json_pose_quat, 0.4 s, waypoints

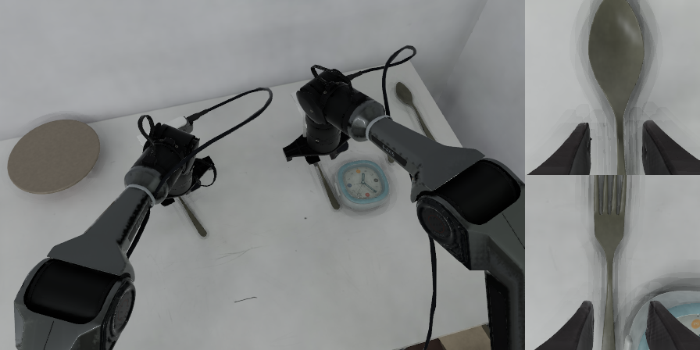R 446 -184 68, 15 -15 -98, 8 -98 17, 28. L 455 97 35, 24 9 -97, 33 -94 -1, 27. Camera 13 44 770, 51 -13 -85, -25 -97 0
{"right": {"position": [0.446, -0.184, 0.068], "rotation": [0.080, 0.993, 0.046, 0.070], "gripper": 0.028}, "left": {"position": [0.455, 0.097, 0.035], "rotation": [0.027, -0.978, -0.165, -0.126], "gripper": 0.027}}

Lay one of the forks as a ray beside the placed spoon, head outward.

{"right": {"gripper": 0.027}, "left": {"position": [0.453, 0.096, 0.066], "rotation": [0.024, -0.978, -0.164, -0.125]}}
